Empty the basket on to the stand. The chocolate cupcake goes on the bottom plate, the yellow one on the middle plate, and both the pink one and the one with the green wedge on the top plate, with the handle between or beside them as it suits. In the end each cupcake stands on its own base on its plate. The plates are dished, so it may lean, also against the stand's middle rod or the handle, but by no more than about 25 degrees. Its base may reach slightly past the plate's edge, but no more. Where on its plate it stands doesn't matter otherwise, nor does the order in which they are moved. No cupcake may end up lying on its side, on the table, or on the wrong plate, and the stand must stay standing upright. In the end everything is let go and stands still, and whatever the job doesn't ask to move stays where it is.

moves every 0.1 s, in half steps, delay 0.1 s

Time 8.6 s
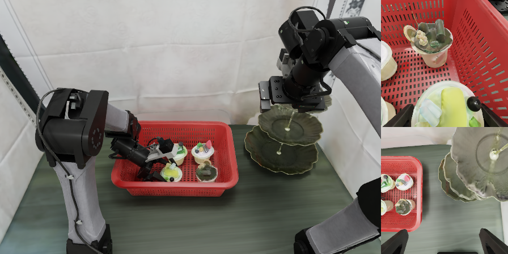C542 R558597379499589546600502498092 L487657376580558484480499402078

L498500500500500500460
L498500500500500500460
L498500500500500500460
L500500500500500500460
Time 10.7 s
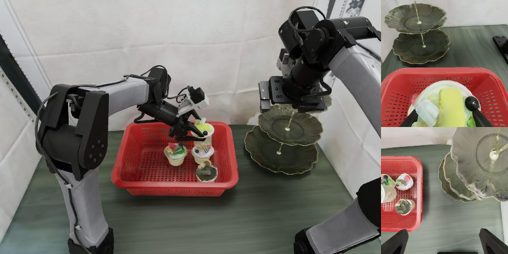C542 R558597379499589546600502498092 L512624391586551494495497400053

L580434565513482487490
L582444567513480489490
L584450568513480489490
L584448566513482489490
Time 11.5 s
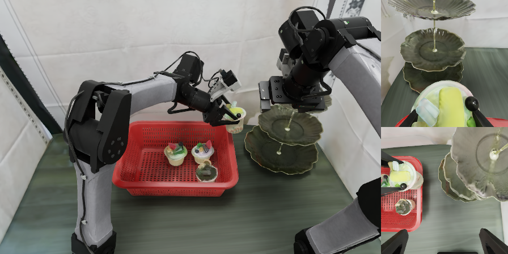C542 R558597379499589546600502498092 L536618401589546501504494400053

L556464540512490493490
L550466535514492493490
L536462532516492493490
L524460530517492491490
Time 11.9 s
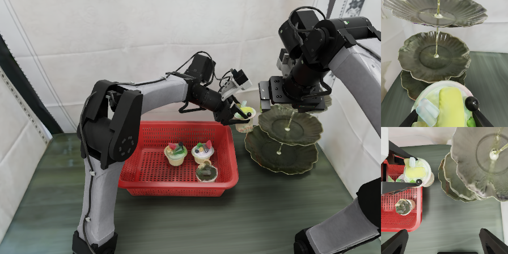C542 R558597379499589546600502498092 L543619402589546501506491401053

L516458529519492491490
L514456529519494491490
L514458527519494491490
L514458527519494491490
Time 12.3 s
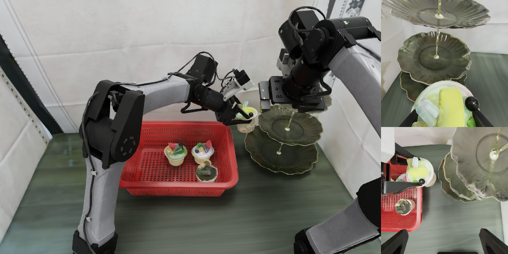C542 R558597379499589546600502498092 L544619403589546502507491401053

L513462523518496493490
L509472517514496495490
L505484508508498497490
L502494502
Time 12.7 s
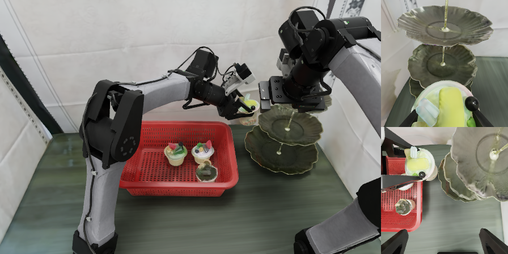C542 R558597379499589546600502498092 L546615406590543507509497400053

L512498507500498498490
L521500509500496498490
L539504513
L549510515500496500490
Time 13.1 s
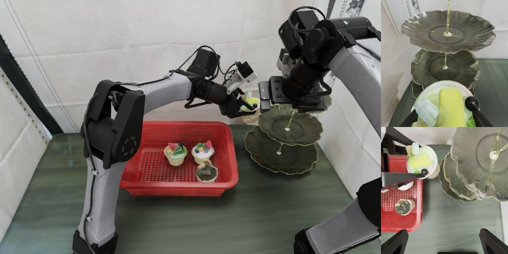C542 R558597379499589546600502498092 L548614407591542508510499400053

L555518516
L553522513
L547522511
L542522509
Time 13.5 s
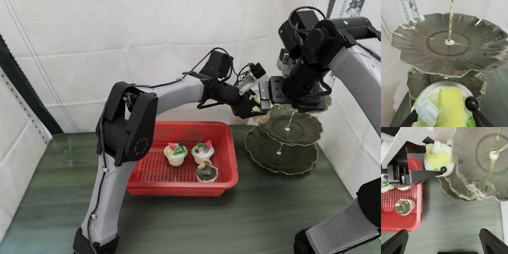C542 R558597379499589546600502498092 L557616408591541509510500400053

L536518508
L532518508
L526518508
L522518507
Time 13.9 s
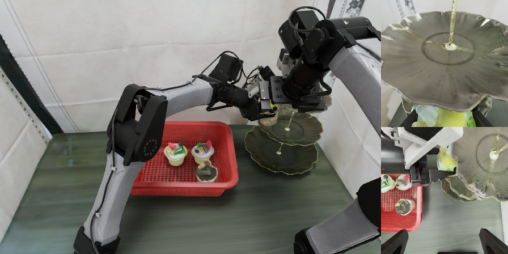C542 R558597379499589546600502498092 L563618409590542509510499401053

L516518507
L514516505500500500490
L512516505
L512516505
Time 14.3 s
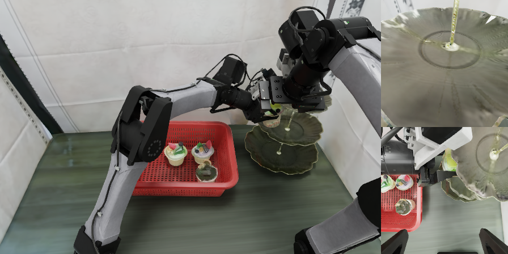C542 R558597379499589546600502498092 L566620409590542509511499401053

L510516503
L508516503
L508518503
L506522502498500500490
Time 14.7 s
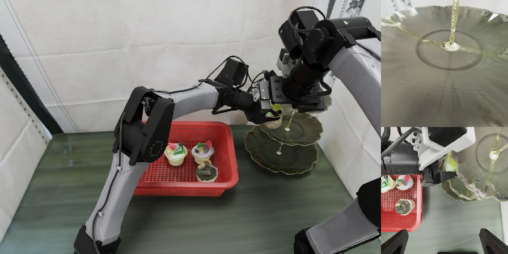C542 R558597379499589546600502498092 L567621409591541509510500401053

L504522502
L502522500
L502520500
L500518498
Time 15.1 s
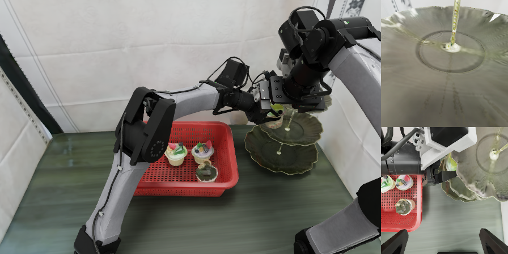C542 R558597379499589546600502498092 L568621409591540509510500401053

L500520498
L500520500
L500520500
L498518498
L498512498
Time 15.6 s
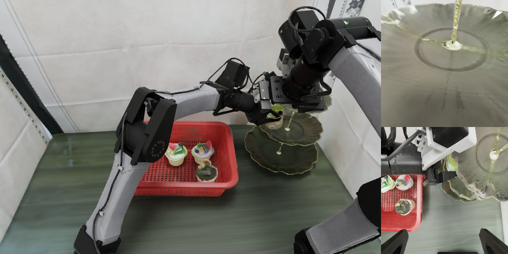C542 R558597379499589546600502498092 L568623410591541509510499401053

L498506498
L498504498
hold
hold
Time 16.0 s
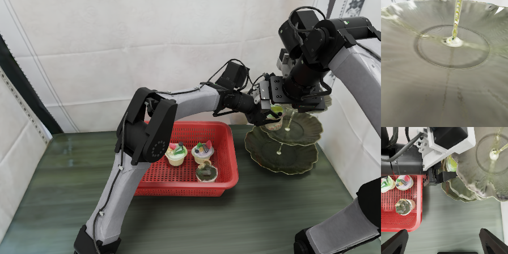C542 R558597379499589546600502498092 L568624409591541509510499401053

hold
hold
hold
R510498497504502500500 L500500498498500500524
R521494491508504499500 L500498498500500500524
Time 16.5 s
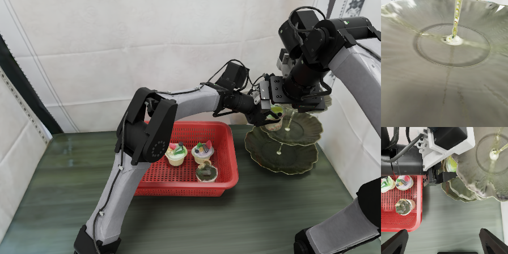C542 R558597379499589546600502498092 L568624409591541509510499401054

R537490480516508499500 L490492495498502502521
R554482469522510499500 L480484493
R567476462528512498500 L462470492
R567474460528512496500 L445456488
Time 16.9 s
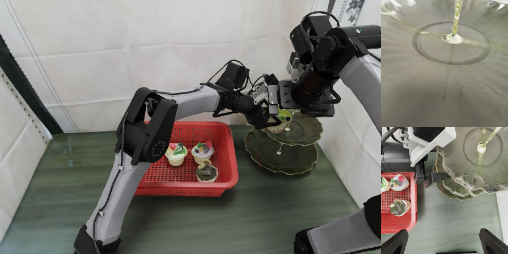C542 R564597375502587549600502492092 L568625409590542509511498401074

R562480464528510496500 L425436481500506498500
R558482468526506496500 L409420480504508496500
R552484471524504496500 L404424474506512496500
R544482477522502495500 L406436466506516498500
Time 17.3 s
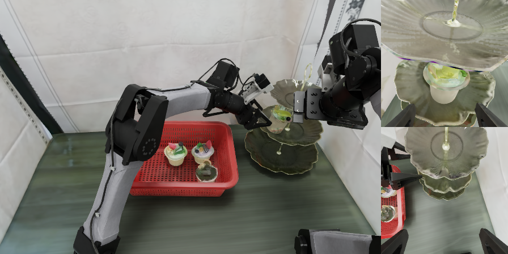C542 R576596368510581558598501482092 L558623408589544508511495401074

R533484482520500495500 L409456454502520500500
R529486486518500495500 L411470446500522502500
R523488487516498497500 L412478440500524502500
R519488489514498497500 L412480438500526502500
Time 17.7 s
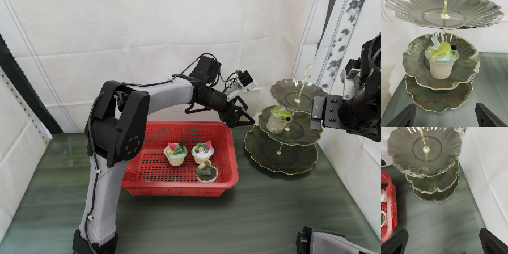C542 R584595362516576563597501475092 L545621405589546504506495400074

R514488493512496497500 L412480434500526502500
R510490497510494495500 L414482432498528502500
R508492499510496495500 L415486426498528502500
R506492498510496497500 L417488424496528500500
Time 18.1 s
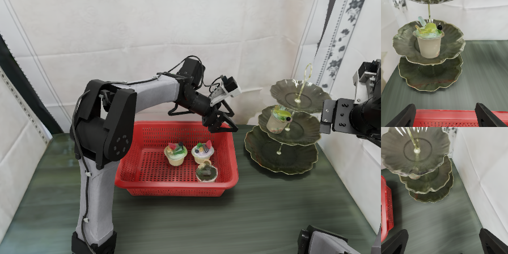C542 R588594360518575564596501472092 L533623399587550495498494400074

R506490498510496497500 L417490420496528500500
R506490498510496497500 L417490420496528500500
R502492498508496497500 L419492421498528500500
R502492498508496497500 L421494421498528500500
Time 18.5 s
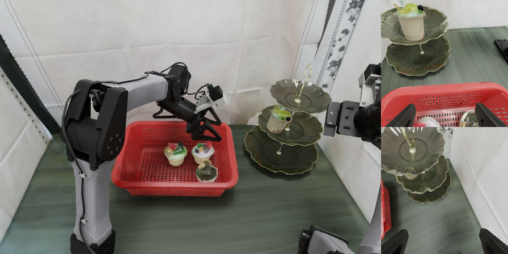C542 R590595358520574565595501470092 L522627393583553487488494401075

R504492498506496496500 L427498423498526498500
R506494496506498496500 L431498425498524498500
R500496500506496498500 L442502432498522496500
R496496502506496498500 L454502441500518496500
